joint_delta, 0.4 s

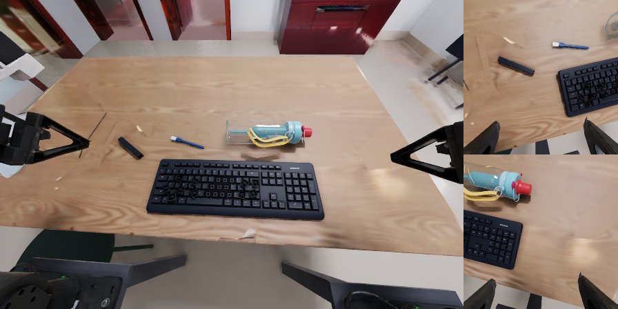R joints -3 61 59 -64 -11 -13, 237 -288 190, 42 17 -89, 24 -97 -7, 86. L joints 2 59 59 -63 11 12, 238 289 196, 45 -16 -88, -22 -97 6, 87. Camera 104 -13 388, 51 6 -86, 6 -100 -3

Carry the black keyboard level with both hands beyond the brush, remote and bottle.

R572453351608459491499 L426451345604539503499
